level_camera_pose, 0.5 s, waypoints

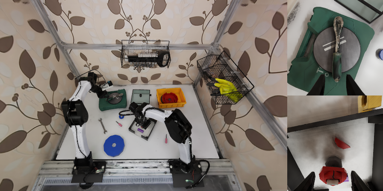R -4 839 396, 2 100 8, 76 4 -64, 61. L -300 756 619, 40 88 25, 51 1 -86, 36. Camera 885, 0 78 63, 100 0 0
R499710349502600508576504436061 L425689405540588525551501414036

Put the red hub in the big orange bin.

R499710349502600508576504436062 L426689405543587525550500414037
